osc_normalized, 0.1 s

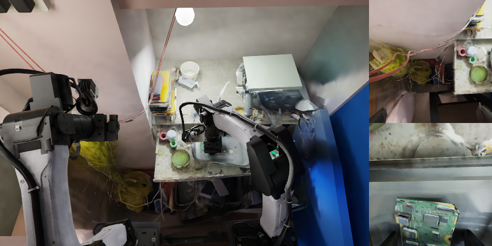R 333 -70 -12, -2 -2 -100, 100 0 -2, 65. L 272 265 273, 47 -3 -88, -2 -100 2, 92. Camera 6 26 784, 48 1 -88, -1 -100 -2

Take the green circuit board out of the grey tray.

[0.000, 0.000, 0.000, 0.000, 0.000, 0.000, -0.44, 0.000, 0.000, 0.000, 0.000, 0.000, 0.000, -1.00]
